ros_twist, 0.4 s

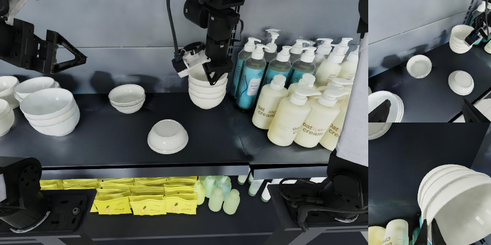R 325 -88 125, 23 -1 -97, 96 18 22, 4. L 193 234 260, 74 -42 -53, -51 -86 -3, 91. Camera -168 11 393, 75 -3 -66, -3 -100 0

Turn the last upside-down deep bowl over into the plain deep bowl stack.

right_twist: {linear: {x: -0.001, y: -0.001, z: -0.001}, angular: {x: 0.00, y: 0.00, z: 0.00}}
right_gripper: {position: 0.000}
left_twist: {linear: {x: 0.001, y: 0.000, z: -0.001}, angular: {x: 0.00, y: 0.00, z: 0.00}}
left_gripper: {position: 0.092}
